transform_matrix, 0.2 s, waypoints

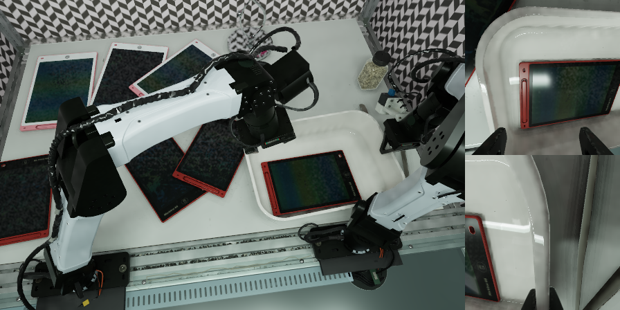R 191 -427 61, -1 17 -98, 7 -98 -18, 8. L 201 -129 138, 6 -26 -96, 11 -96 26, 58. Camera -109 -5 704, 46 -6 -89, -13 -99 0
right matrix: 0.998 0.065 -0.013 0.191 0.066 -0.982 0.175 -0.427 -0.001 -0.175 -0.985 0.061; gripper: 0.008
left matrix: 0.992 0.107 0.062 0.201 0.119 -0.960 -0.255 -0.129 0.033 0.261 -0.965 0.138; gripper: 0.058

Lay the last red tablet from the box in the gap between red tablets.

right matrix: 0.998 -0.038 -0.045 0.182 -0.026 -0.968 0.251 -0.412 -0.054 -0.250 -0.967 0.052; gripper: 0.000
left matrix: 0.990 0.109 0.084 0.184 0.125 -0.967 -0.222 -0.143 0.057 0.231 -0.971 0.129; gripper: 0.059
